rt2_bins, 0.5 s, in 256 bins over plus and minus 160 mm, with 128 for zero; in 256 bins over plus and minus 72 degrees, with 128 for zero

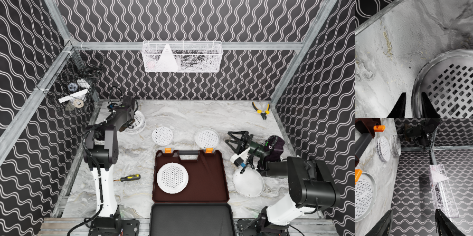R 341 -191 174, 50 87 -1, 2 0 100, 61. L 498 361 61, 35 43 -83, 76 -65 -2, 25. Camera -123 48 879, 64 0 -77, 0 -100 0

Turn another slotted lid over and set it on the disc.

0 128 128 128 128 128 128 90 128 129 128 129 128 128 191
